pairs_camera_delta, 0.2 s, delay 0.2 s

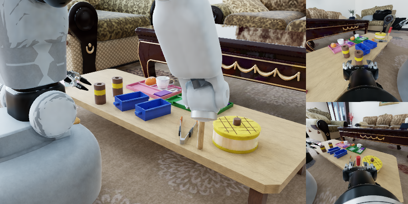R 156 16 948, 14 15 98, 99 8 -15, 56. L -306 -72 1418, 86 47 19, 1 37 -93, 77. Camera 733, 1 -93 -37

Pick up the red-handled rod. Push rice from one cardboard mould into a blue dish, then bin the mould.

R: position x=+3 y=+2 z=+7 rotation rx=-0.3 ry=-1.9 rz=-1.3 grip=-1 | L: position x=+9 y=+5 z=+2 rotation rx=+0.1 ry=-0.9 rz=-0.2 grip=+1
